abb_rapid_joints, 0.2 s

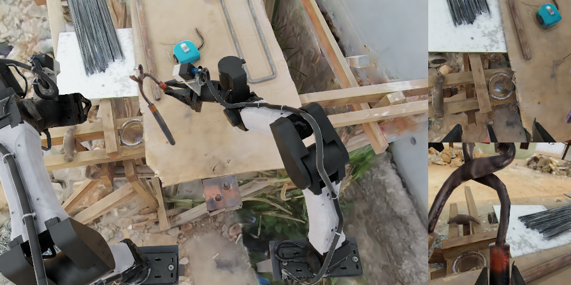R joints 26 125 75 38 -50 -17, 438 132 163, 23 97 -12, 97 -21 14, 18. L joints 28 85 81 -55 26 20, 351 338 241, 61 -16 -77, -3 -98 18, 60. Camera -22 23 872, 39 0 -92, -4 -100 -1
T_ROB_R: MoveAbsJ [26.2,124.8,74.7,38.4,-49.6,-16.7], vmax, fine, tool0;
T_ROB_R: g_MoveTo 18.5;
T_ROB_L: MoveAbsJ [28.5,84.8,80.6,-55.5,26.2,19.9], vmax, fine, tool0;
T_ROB_L: g_MoveTo 60.2;

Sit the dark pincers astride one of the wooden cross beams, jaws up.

T_ROB_R: MoveAbsJ [29.7,128.9,82.2,46.9,-52.7,-10.5], vmax, fine, tool0;
T_ROB_R: g_MoveTo 0.0;
T_ROB_L: MoveAbsJ [25.9,83.9,87.8,-61.0,28.0,17.4], vmax, fine, tool0;
T_ROB_L: g_MoveTo 60.5;
